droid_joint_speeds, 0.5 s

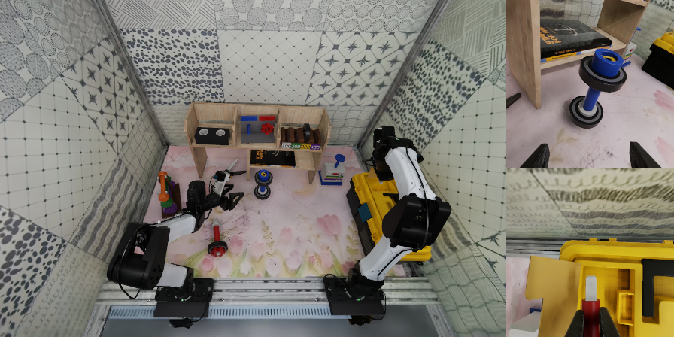R joints -13 101 98 -69 30 72, 366 -469 229, 14 -55 -82, -99 -5 -13, 14. L joints -11 80 27 33 39 -2, 339 131 153, 58 -77 -28, -72 -64 26, 68. Camera -122 72 881, 62 -1 -78, 0 -100 1

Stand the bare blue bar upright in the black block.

[0.00, 0.00, 0.00, 0.00, 0.00, 0.00, 1.00, -0.05, 1.39, 1.10, 0.77, 0.72, -0.01, 0.24]
